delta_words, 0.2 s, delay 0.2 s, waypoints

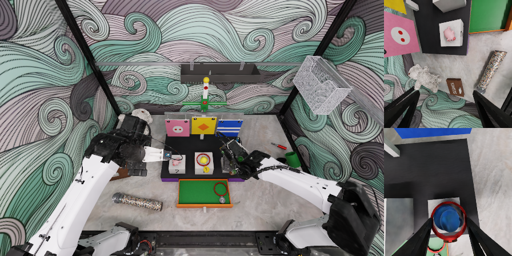R 191 679 361, 4 85 53, 100 0 -9, 65. L -179 543 314, 6 91 42, -4 42 -91, 96. Camera 792, 0 76 65, 100 0 0

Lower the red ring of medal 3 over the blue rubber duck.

R left 2 down 11 away 2 tipaway 0 close 6 L right 0 cw 1 open 1
